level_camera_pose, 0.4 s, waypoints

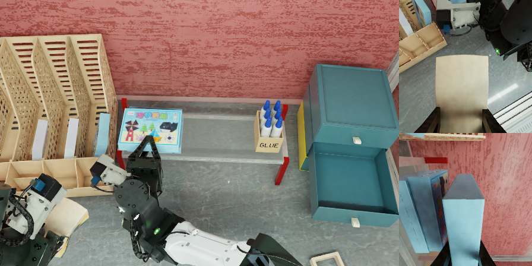R -95 707 468, 5 0 100, -1 -100 0, 25. L -242 643 235, 27 83 49, 88 0 -48, 47. Camera 925, 2 82 58, 100 -2 0
R476677367505500600499400500025 L439661309527583549588500452047

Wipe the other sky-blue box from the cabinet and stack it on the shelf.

R476679368505502600497400502000 L439661309526583550588501452006
